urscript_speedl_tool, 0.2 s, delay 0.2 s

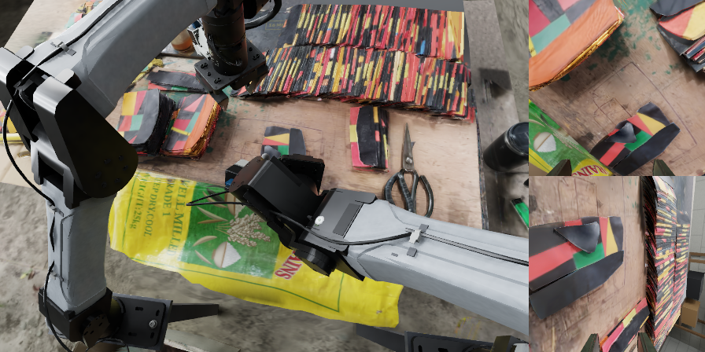R 27 468 228, 2 62 79, 16 -78 60, 29. L -81 430 357, -5 100 4, 79 2 61, 60. Camera 576, -6 91 40, 100 7 0

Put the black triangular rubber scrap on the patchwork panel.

speedl(in_tool([-0.026, 0.011, -0.009, 0.02, 0.05, -0.03]), a=5) # right
rq_move(173) # right
speedl(in_tool([0.000, 0.000, 0.000, 0.00, 0.00, 0.00]), a=5) # left
rq_move(90) # left
